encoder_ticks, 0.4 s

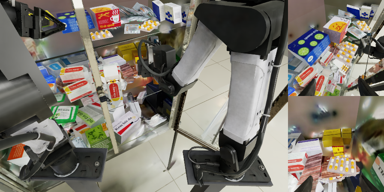R joints 36 107 36 57 16 6, 402 5 114, 92 33 -23, 33 -94 -4, 71. L joints 45 62 73 -80 63 65, 233 251 329, 74 -51 -43, -56 -83 3, 65. Camera -186 2 482, 72 2 -70, 2 -100 0
2453,3271,2453,2701,2230,2120,71,2554,2756,2881,1133,2760,2789,65

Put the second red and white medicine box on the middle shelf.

2411,3377,2554,2754,1967,1997,83,2554,2756,2881,1133,2760,2789,65
